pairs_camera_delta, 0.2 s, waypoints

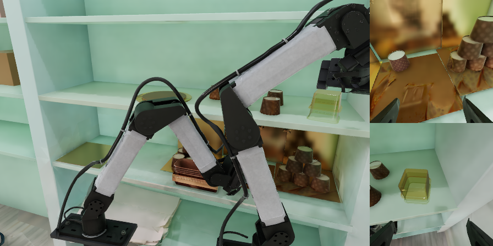R 392 -86 616, 44 18 88, 87 17 -47, 90. L 237 160 912, 54 -2 84, 82 25 -51, 77. Camera 553, 0 -94 -34

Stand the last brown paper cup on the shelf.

R: position x=+0 y=+0 z=+0 rotation rx=+0.0 ry=+0.0 rz=-0.1 grip=+1 | L: position x=-1 y=-18 z=+66 rotation rx=+0.6 ry=-18.1 rz=-10.0 grip=+1
